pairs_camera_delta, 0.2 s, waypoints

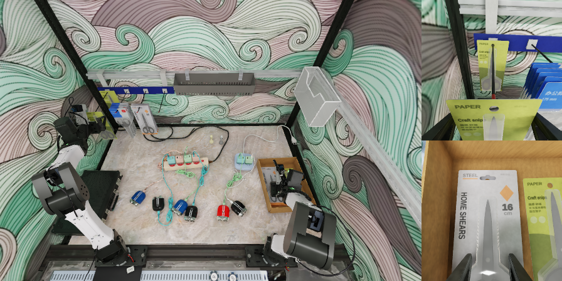R 327 231 910, 1 7 100, 100 -3 -1, 41. L -572 -111 893, 0 -64 77, 100 -3 -3, 83. Camera 883, -1 -64 -77

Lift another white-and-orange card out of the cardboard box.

R: position x=-1 y=-1 z=-1 rotation rx=+0.4 ry=-0.1 rz=-0.1 grip=-1 | L: grip=-5
